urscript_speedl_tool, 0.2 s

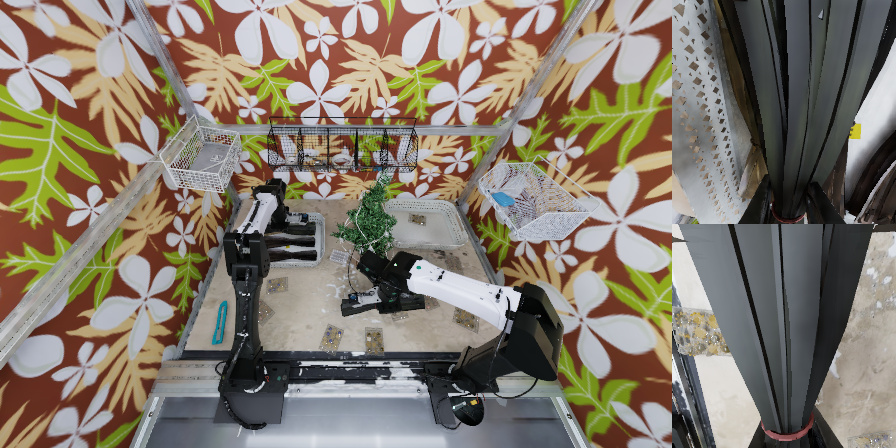R 149 701 237, 0 100 1, -10 -1 99, 26. L -223 728 572, -1 98 19, 3 19 -98, 20. Camera 800, 0 78 63, 100 0 0

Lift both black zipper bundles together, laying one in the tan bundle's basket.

speedl(in_tool([0.141, 0.010, 0.016, -0.02, -0.01, 0.05]), a=5) # right
rq_move(255) # right
speedl(in_tool([0.001, 0.017, 0.077, -0.07, -0.01, -0.01]), a=5) # left
rq_move(255) # left
